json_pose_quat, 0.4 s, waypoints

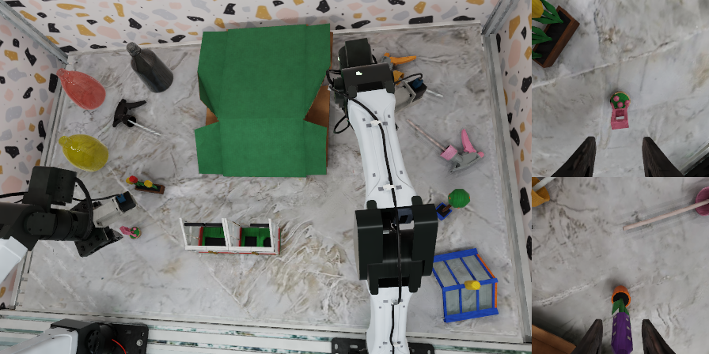R 463 -298 87, 12 -23 -97, -87 -49 1, 37. L 240 268 95, 8 -12 -99, -84 -54 0, 41. Camera 146 -210 844, 27 18 -95, 4 -98 -17
{"right": {"position": [0.463, -0.298, 0.087], "rotation": [0.070, 0.857, -0.498, 0.110], "gripper": 0.037}, "left": {"position": [0.240, 0.268, 0.095], "rotation": [0.032, 0.876, -0.478, 0.063], "gripper": 0.041}}

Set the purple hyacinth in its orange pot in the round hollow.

{"right": {"position": [0.463, -0.297, 0.090], "rotation": [0.066, 0.860, -0.493, 0.113], "gripper": 0.000}, "left": {"rotation": [0.036, 0.875, -0.478, 0.059]}}
